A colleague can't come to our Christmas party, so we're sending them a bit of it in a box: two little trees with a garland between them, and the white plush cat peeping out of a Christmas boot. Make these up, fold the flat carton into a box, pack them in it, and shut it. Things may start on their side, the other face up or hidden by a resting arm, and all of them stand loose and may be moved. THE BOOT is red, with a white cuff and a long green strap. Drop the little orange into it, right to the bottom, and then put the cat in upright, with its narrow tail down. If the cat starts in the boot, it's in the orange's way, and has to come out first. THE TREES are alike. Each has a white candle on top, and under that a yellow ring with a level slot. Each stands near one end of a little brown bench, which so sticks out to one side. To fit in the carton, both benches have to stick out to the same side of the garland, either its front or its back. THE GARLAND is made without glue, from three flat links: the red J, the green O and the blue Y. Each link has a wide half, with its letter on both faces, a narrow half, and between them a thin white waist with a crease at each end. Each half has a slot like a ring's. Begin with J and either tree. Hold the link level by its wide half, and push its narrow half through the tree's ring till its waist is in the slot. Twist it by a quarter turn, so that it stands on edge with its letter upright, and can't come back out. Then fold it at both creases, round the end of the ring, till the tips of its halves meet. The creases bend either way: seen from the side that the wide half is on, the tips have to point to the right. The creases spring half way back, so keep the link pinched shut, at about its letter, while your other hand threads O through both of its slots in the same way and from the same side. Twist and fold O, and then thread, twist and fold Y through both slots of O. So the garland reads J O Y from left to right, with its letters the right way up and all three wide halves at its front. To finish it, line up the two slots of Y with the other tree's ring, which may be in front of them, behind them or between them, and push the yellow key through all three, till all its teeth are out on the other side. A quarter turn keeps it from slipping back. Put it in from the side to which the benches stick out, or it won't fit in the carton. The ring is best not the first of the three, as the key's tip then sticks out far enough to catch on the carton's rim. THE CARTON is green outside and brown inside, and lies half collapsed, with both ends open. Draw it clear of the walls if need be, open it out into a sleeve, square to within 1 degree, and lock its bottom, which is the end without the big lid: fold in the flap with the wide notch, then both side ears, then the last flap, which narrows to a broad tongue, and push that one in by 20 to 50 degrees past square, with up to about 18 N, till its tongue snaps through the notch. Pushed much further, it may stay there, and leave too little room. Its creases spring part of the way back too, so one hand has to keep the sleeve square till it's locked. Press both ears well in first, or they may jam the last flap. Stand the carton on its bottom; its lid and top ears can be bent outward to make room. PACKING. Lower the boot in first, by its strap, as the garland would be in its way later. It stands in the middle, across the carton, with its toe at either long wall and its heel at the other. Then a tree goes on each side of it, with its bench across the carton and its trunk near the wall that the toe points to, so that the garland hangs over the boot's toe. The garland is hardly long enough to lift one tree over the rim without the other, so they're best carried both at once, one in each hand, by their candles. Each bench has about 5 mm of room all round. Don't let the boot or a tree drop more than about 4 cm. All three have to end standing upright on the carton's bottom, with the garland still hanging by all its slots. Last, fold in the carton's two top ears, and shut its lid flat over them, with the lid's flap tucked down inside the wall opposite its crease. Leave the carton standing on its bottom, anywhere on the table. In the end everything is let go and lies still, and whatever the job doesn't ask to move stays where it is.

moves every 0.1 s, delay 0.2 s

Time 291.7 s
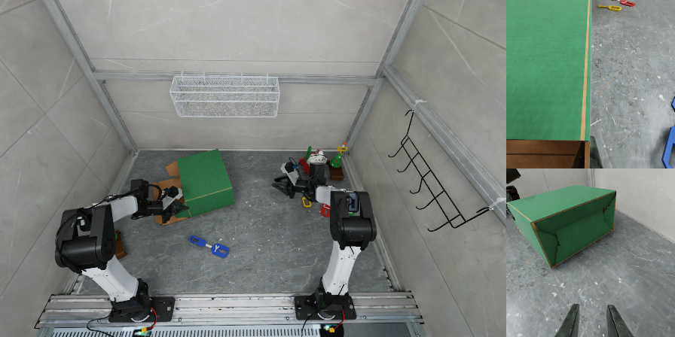C550 R532693387413531538543509590028 L442703361582547532537498407002

R541489512498523496507 L474499526499478503499
R537490510498520496500 L475499523499480503499
R541489512497522496508 L474499525498478503499
R543489514497523496508 L472499526498477503499
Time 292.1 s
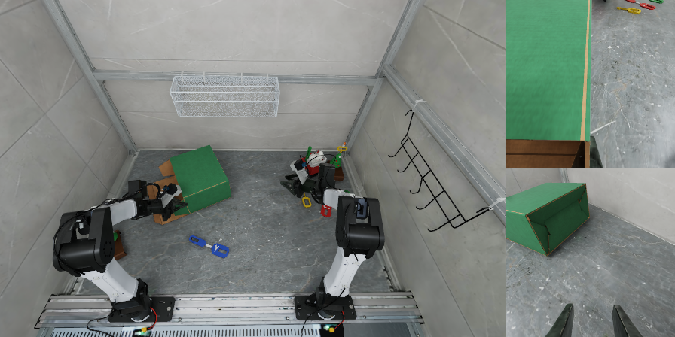C550 R544690389424535554561510579036 L439703366577547543549498413002

R538492511496521497500 L474499523499479503499
R541491513496522497500 L473499524498478502499
R543491515495523497500 L472499525499476502499
R538491514496521497500 L474499522499478502499
